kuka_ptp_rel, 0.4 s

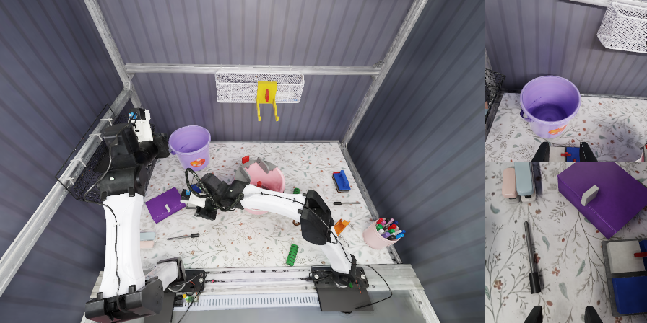R joints 65 127 110 -34 -12 -16, 221 234 148, 8 65 -75, 99 -11 1, 32. L joints 9 64 85 -40 14 -4, 342 322 436, 94 -8 -32, -4 -99 15, 24. Camera -141 71 878, 64 -2 -76, -2 -100 1

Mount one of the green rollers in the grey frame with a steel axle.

R: PTP_REL {A1 2.49, A2 3.81, A3 0.11, A4 0.81, A5 -1.18, A6 -3.43}
R: GRIP(32.2)
L: PTP_REL {A1 -0.03, A2 -0.11, A3 -0.41, A4 0.10, A5 -0.07, A6 0.00}
L: GRIP(24.3)
